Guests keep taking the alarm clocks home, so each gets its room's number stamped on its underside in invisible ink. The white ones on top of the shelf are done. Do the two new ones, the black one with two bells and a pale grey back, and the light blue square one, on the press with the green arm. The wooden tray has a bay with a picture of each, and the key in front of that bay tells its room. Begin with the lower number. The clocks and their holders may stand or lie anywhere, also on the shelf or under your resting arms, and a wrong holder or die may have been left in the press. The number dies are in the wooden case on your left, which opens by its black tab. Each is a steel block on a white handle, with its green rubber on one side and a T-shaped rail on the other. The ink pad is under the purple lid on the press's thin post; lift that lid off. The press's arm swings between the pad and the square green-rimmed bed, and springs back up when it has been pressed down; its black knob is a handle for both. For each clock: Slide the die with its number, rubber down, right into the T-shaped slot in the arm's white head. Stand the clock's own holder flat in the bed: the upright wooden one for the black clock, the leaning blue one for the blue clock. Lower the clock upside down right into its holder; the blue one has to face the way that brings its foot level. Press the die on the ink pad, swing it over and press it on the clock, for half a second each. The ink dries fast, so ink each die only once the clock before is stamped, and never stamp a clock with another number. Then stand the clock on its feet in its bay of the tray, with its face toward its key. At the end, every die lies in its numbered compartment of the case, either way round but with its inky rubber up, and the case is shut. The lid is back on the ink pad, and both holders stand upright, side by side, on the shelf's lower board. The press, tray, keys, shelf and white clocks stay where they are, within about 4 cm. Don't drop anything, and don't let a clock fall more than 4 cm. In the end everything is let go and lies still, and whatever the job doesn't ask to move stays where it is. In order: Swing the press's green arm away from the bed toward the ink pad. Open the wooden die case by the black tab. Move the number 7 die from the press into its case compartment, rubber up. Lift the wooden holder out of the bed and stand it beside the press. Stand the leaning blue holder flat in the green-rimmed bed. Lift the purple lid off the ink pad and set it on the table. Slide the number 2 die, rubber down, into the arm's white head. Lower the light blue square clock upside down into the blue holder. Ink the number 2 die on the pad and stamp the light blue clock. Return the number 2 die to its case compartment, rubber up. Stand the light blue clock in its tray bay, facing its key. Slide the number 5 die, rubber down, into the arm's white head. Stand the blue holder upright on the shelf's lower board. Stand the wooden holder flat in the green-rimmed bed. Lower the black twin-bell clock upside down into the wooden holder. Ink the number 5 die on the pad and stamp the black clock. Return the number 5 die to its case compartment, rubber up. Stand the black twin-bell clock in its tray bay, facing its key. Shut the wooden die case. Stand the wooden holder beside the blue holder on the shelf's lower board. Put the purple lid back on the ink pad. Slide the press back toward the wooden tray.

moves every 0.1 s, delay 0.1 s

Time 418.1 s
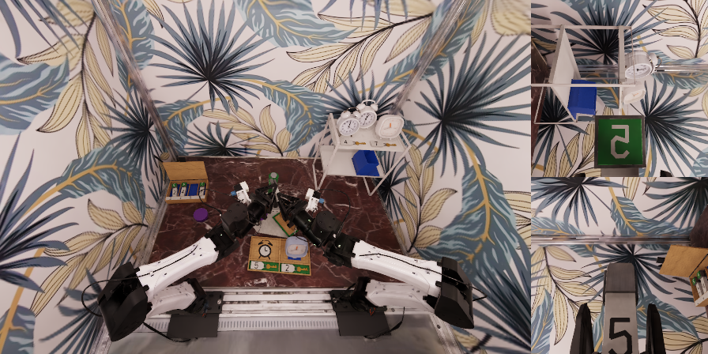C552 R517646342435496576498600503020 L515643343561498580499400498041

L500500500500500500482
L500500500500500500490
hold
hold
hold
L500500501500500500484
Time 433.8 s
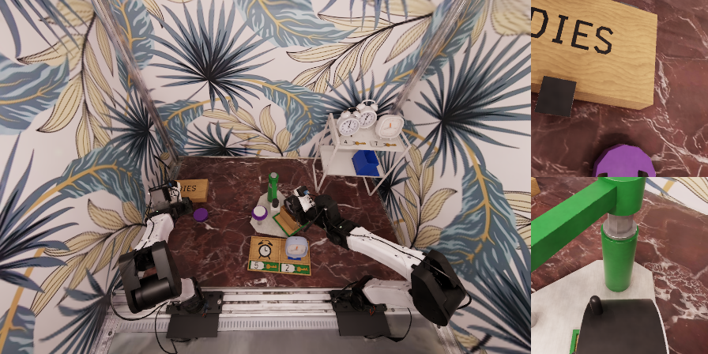C552 R537676359446549569578498562042 L428691355514564575590459518027

R504451496499502502490 L559425475523499459519
R510449498496507512490 L560423473521502458529
R517447501493513521490 L562424469518506457519
R516447500490516531490 L561424466514509457525
R513446500490518536490 L560425464510513457515
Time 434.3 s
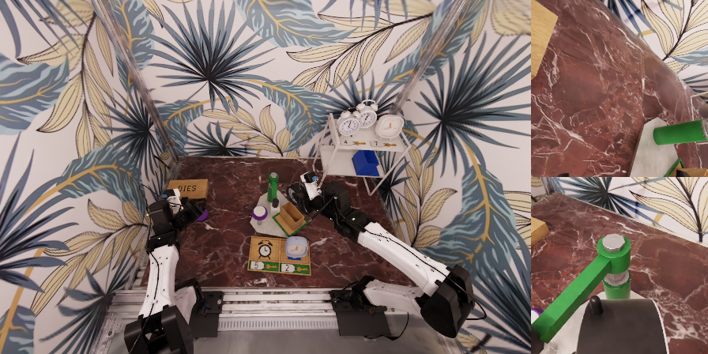C552 R540655360446540574583515553042 L448670343539535585559419507070

R500451496489516540490 L558427462506516458512
R492455494489515542490 L557430459503519459505
R481461492488514544490 L554434457500522461500
R472462490490514546490 L552436456498524463500
R463464490490514548490 L547446470499521472500
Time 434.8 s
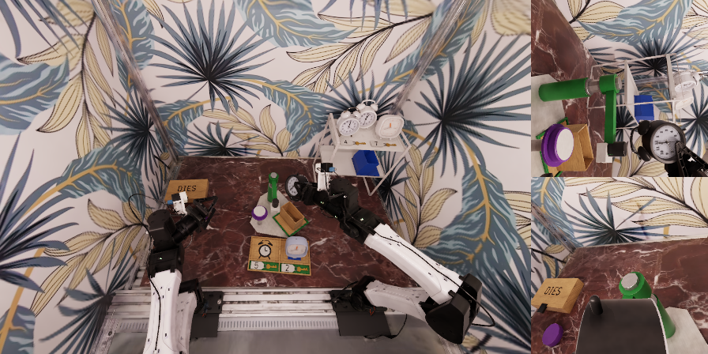C552 R536646357443529577576555536042 L465651331564512576519402499078

R458468492491514549490 L544456484500517480500
R451477492489514549490 L529467492502510488500
R447481490489514549490 L513471496505503493500
R444485488488513550490 L500471496508498496500
R443486487488513551490 L499471495510498498500
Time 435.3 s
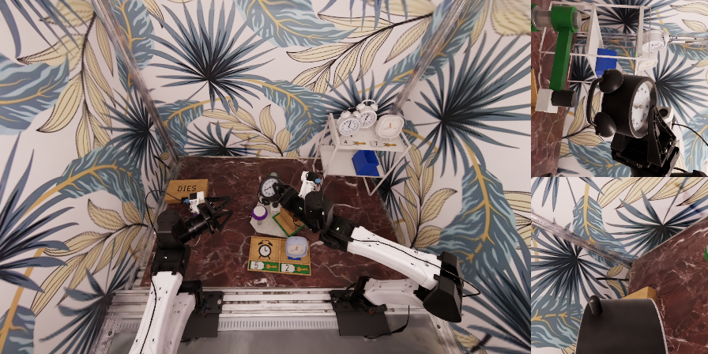C552 R512646350440514579543589516042 L476647328576507564503400507078

R453483489490512547490 L500472494510499499500
R462480491492511543490 L500472493511499499500
R483476497495510532490 L501474493510499499500
R497475501498508523490 L500479495508500499500
R505478503500506515490 L500487498505500500500
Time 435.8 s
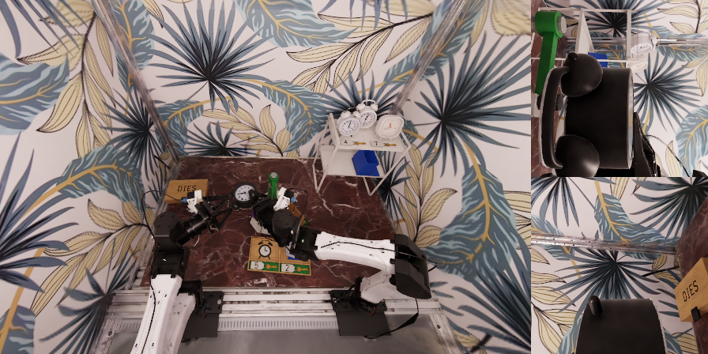C552 R495647345445501584507600503042 L476641327575500566501400498078

R505483502501504510490 L500497500
R503487500501502507490 L501502500
R502489500501502506490 L501504500
R502491499500501504490 L500503500
R501493499 L500503501
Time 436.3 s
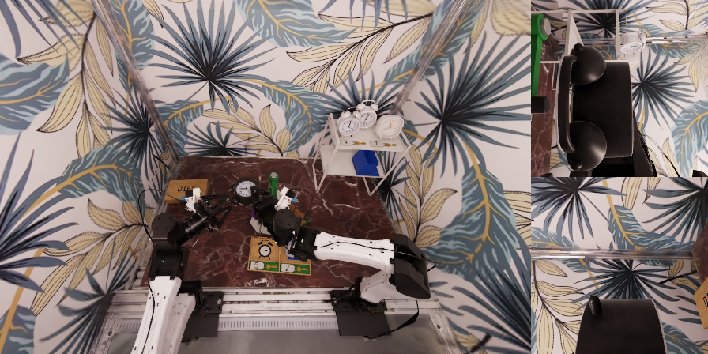C552 R496644346448497585500600503042 L476640327575499566501400497078

R500496498 L500503501
R500498498 L501503500
L500503500
L500502500
L500502500
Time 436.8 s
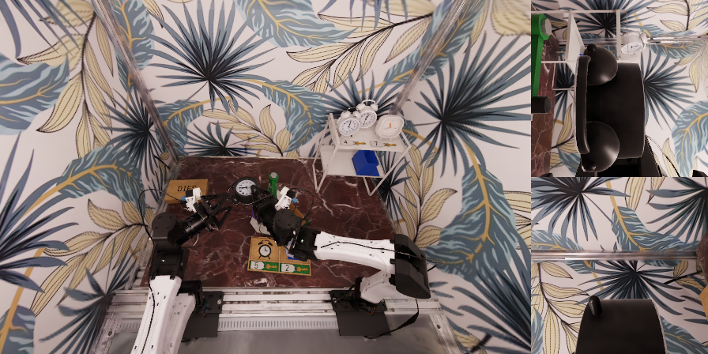C552 R496643346448497585499600503042 L476640327575499566501400497078

L500502500
L500502500
hold
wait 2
R499502500
hold
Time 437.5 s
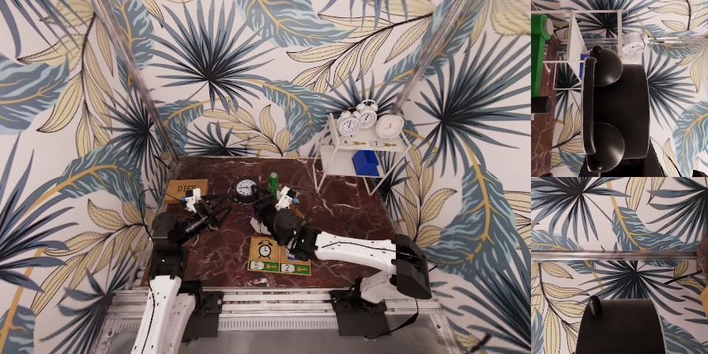C552 R496643346448497585499600503042 L476640327575500566502400497078

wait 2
L508500506
L516499512
L520498517
L516494520502497500500
L510487518505495499500
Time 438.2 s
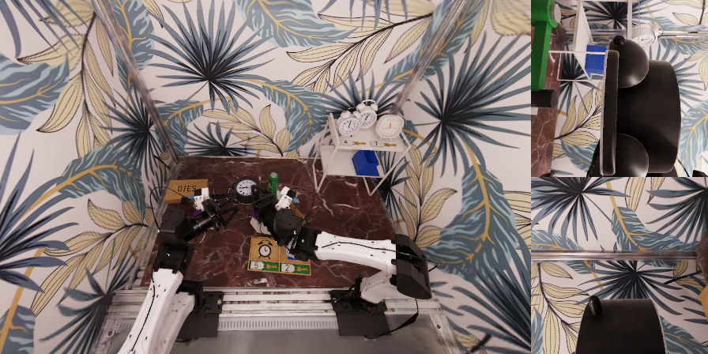C552 R496643346448497585499600503042 L482644331578504563502400504078

L507483514507496499500
L505482511507496499500
L505482510507497499500
L504484507506498498500
L504485507506498498500
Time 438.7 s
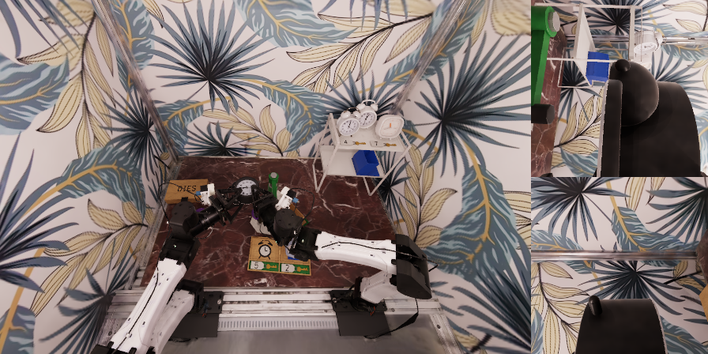C552 R496643346448497585499600503042 L486644335576504564503400503078

L505485506506498498500
L506486506505499498500
L505484505505499498500
L502484504506499498500
L501484502506499498500
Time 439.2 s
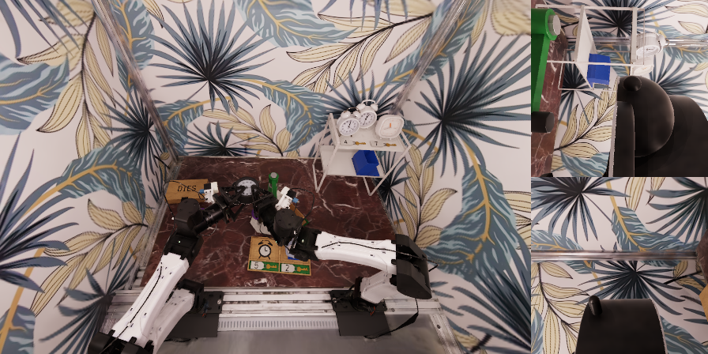C552 R496643346448497585499600503042 L488644337576505565503400504078

L500485501505499498500
L500486500505499499500
L500487500504499499484
L500487500504500499484
L500489500504500499490
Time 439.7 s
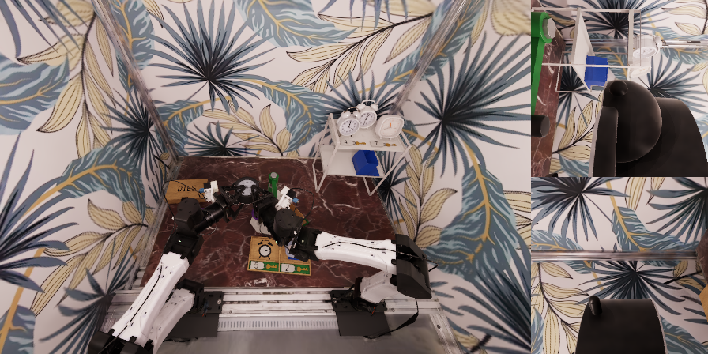C552 R496643346448497585499600503042 L487643337575503566503400502063

L500492500503500499500
L500496500
hold
L500499500500500500482
L500500500500500500482
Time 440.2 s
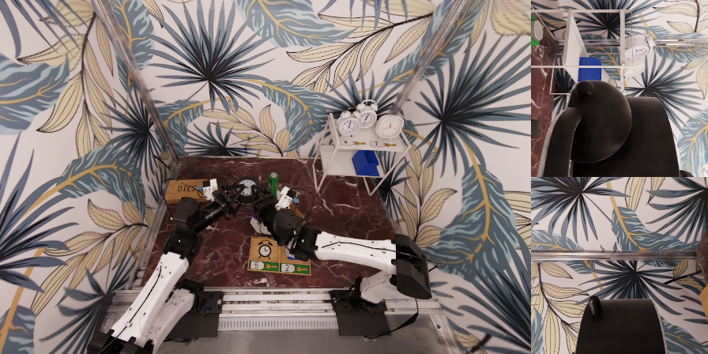C552 R496643346448497585499600503042 L487641337575501566502400499055

L500501500500500500490
hold
hold
hold
L500502500499500500483
L500502500499500500483
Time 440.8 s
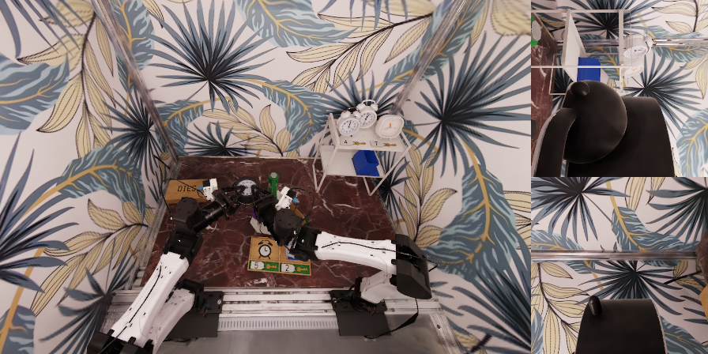C552 R496643346448497585499600503042 L487640338575500566502400499042

L500501500499500500487
L500501500499500500487
L500501500499500500487
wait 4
R500501500500500500514
R500501500500500500507
R500501500500500500505
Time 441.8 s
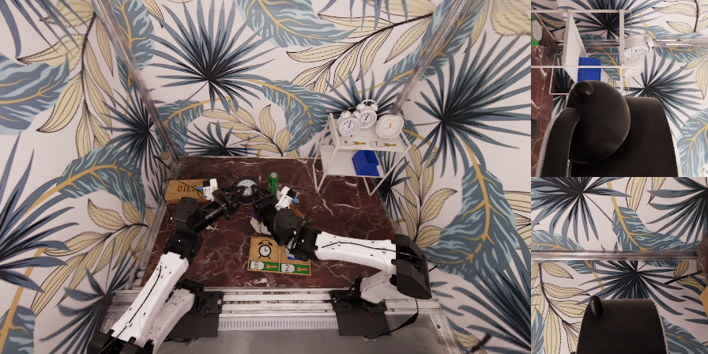C552 R496642346448496585498600503051 L487641338575501566502400500042

R500502500
hold
hold
hold
R500501500500500499519
R500501500500500499519
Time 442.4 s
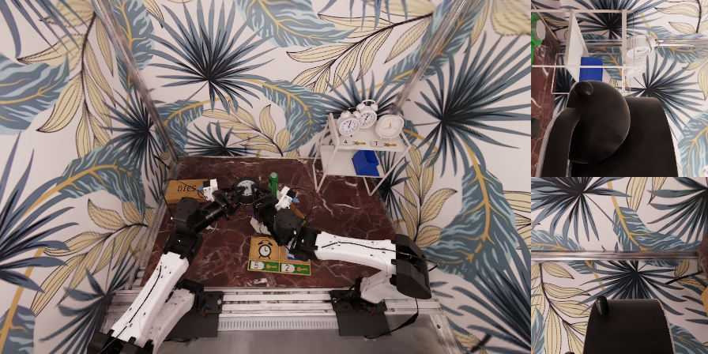C552 R496642346448496585498600503057 L487641338575501566502400500042

R500502500500500499511
hold
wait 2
R509502484
R518502468
R533509455501497494500 L501503497504502507490
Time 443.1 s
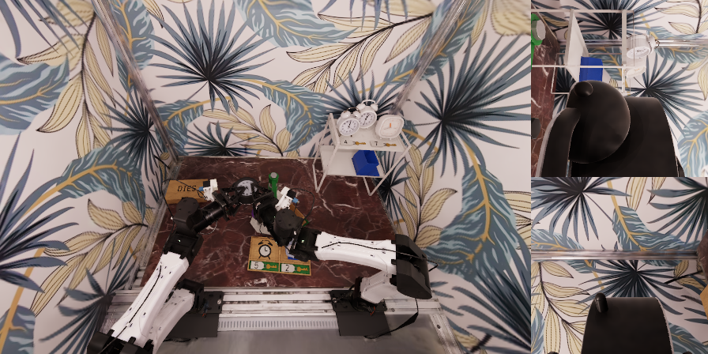C552 R497644342447498584500600503068 L487641338575501566502400500042

R546509453503496489500 L501506495507504515490
R549520477505494479500 L502513492511507526490
R544532497507492469500 L502518489513510533490
R535546508508488461505 L504527485514514538490
R531556511508485455505 L505536482514517540490
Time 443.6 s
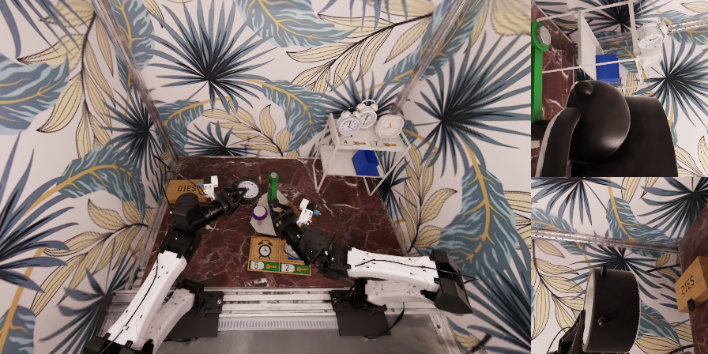C552 R515648334441503581520597511070 L488642336578513562527405486042

R528557506507481454508 L506542479515521539490
R528555503507479454506 L507545477515523538490
R529554502507478455508 L509546475515527536490
R529556501506478455505 L510545474516530535490
R530556500506477455506 L510546475517532532490
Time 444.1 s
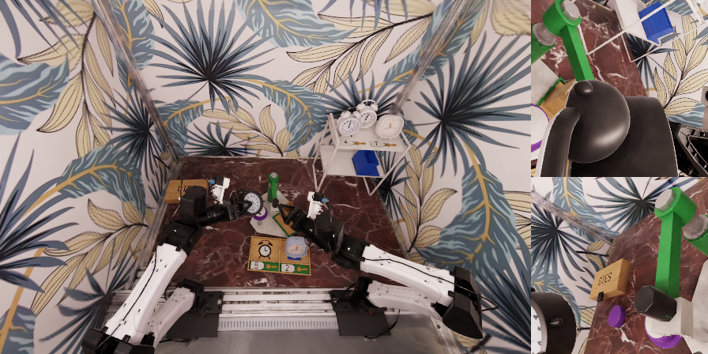C552 R528664341437529572563573527081 L490655331579539547558429460042

R530556499506477455500 L511547476517534530490
R532555499506477456500 L512549476516535528490
R533554499506478457500 L513548478516537526490
R533554501505478457500 L512549480517538523490
R534555502505479457500 L512550482517538520490
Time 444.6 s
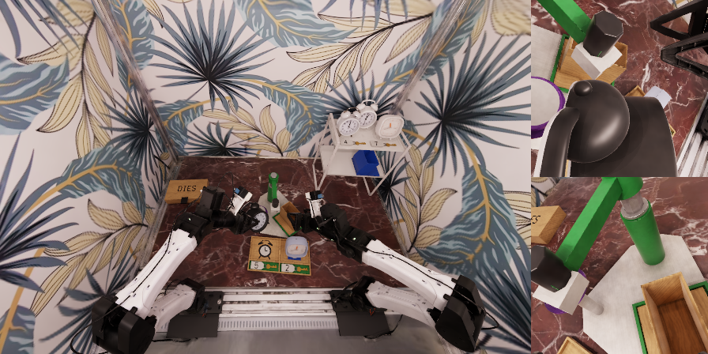C552 R540680345444555562583529548084 L495672325577559523553460425042

R521552507503483466500 L512551482516540518490
R509548511502487475500 L513552482515541516490
R501534507501491486500 L512553482514542513490
R501516505502495494500 L512551483513543511490
R502501503503498499500 L509548485510536507490
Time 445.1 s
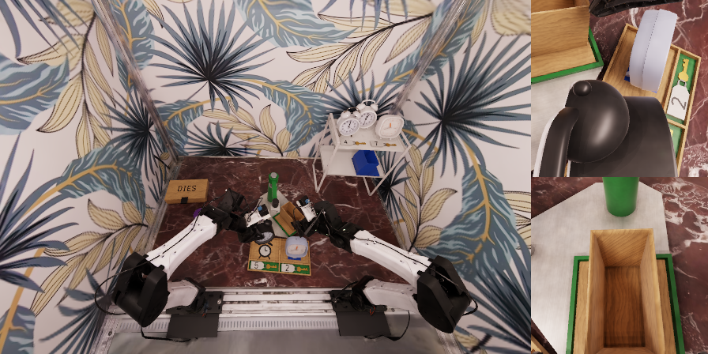C552 R544696348455571555579502561084 L501692323569572498516482403042

R501497503 L506547487508529504490
R502499501 L500538489505518502490
R502500501 L498533490502511500490
L496527488499506500490
L496524488497504501490
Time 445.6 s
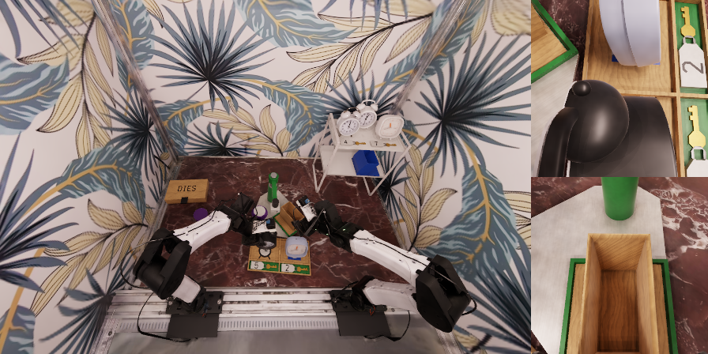C552 R545695349455569556579501562084 L503704323565575490494492400042

R501501498 L495518487496503501490
L495514487495503501490
L494512485494502501490
L493512484493502502490
L493512484493502502490
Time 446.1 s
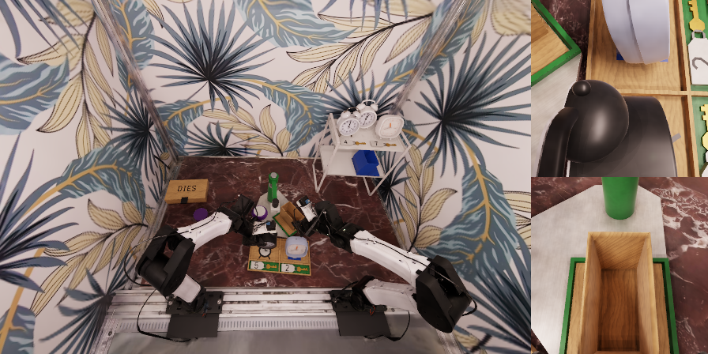C552 R545696349454569556578501562084 L504705324566575492493495400042

L493513483493502502490
L494511485493502502490
L496506488494501501490
L496506489494501501490
L497505490495501501490
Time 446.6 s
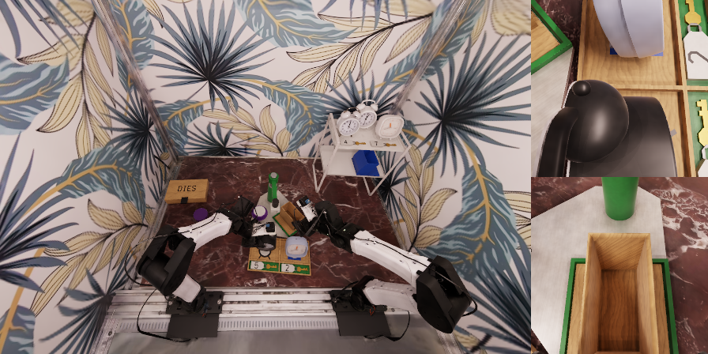C552 R545696349454569556578501562084 L503707323565575490492494401042

L497505491495500501490
L496505492495500501490
L496505492495500502490
L496505493496500502490
L496505494496500502490
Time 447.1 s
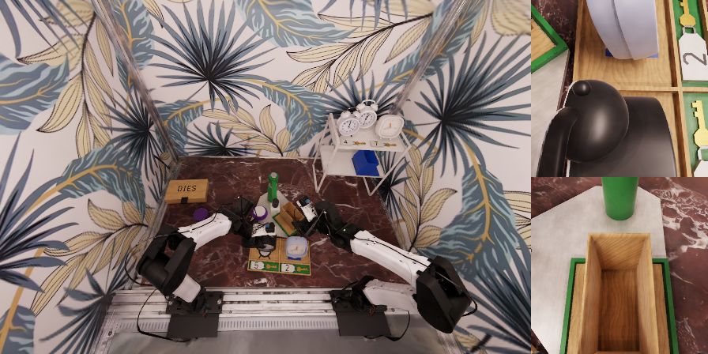C552 R545696349454569556578501562084 L503707322566574489491493401042

L497505494496500502490
L497505495497500502490
L497505494497500503490
L496505495497500503490
R495507505 L496505495497500503514
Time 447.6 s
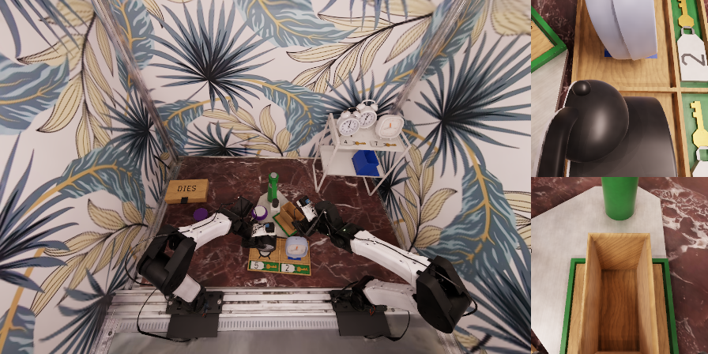C552 R545696349454569556578502562084 L503707322566574488491492401042

R490514511 L497504495497500503500
R485521518 L497504495498500503519
R481523522 L502496503503499500509
R481516524503500502500 L495482511506499498506
R480509525505500503500 L486472515506499498500
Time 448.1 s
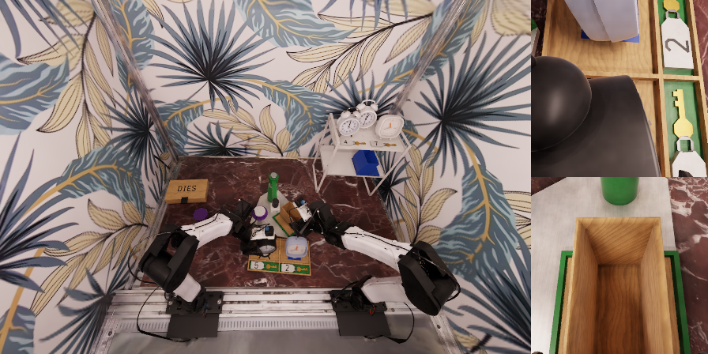C552 R542707352457574552579503562084 L501710318563576482491484402063

R482500524507500503500 L477462517506498498500
R484500520506499502500 L474454519507497497500
R486497518505499502500 L474454516507498497500
R487493516505499502500 L469464513506494497500
R489492513505499502500 L464474513505490497500
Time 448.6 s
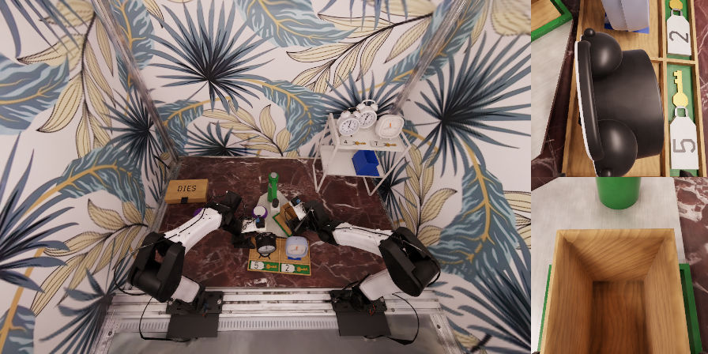C552 R539710357456572554579503561085 L491699323563577488497487401063

R491492510505499501500 L468483511505490497500
R492494509504499501500 L468490512506489497500
R493495508503499500500 L466496511506487497500
R493495507 L469497512506487497500
R494496506503500500478 L467497515507486497509
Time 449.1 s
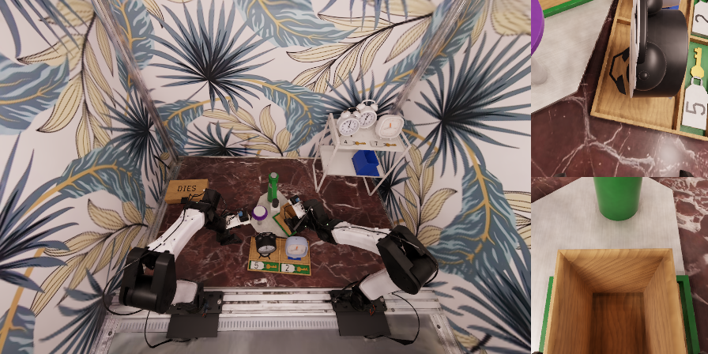C552 R538709358455570555579503561085 L475697326564577503518489402063

R495496503502499500478 L467496518508485497509
R497498501501499500487 L470496517509487497505
R499499501501500500475 L468497519510486498506
R500500500500500500475 L466496521511485498506
R501501500500500499486 L469496521511486498500
